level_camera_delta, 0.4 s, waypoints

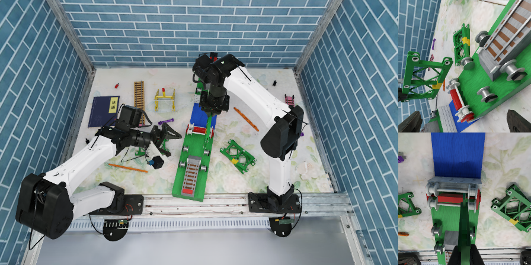R 61 681 466, -8 100 3, 99 9 -14, 11. L -80 722 354, 85 52 6, -46 80 -38, 92. Camera 890, 2 87 49, 100 -2 0

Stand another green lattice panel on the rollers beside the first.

R504524503501504495489 L450517520486472526501
